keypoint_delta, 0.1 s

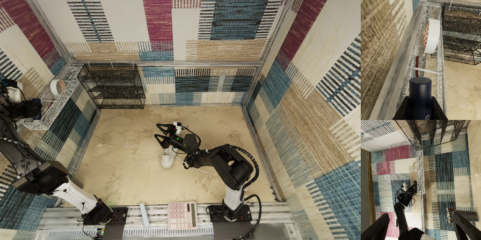R -121 641 447, -88 -19 44, -24 97 -6, 85. L -633 470 464, -13 56 82, 99 -1 16, 28. Camera 884, -1 78 63, 100 1 0

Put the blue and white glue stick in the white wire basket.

R500500500498505500501496500 L499510507497513491506513491
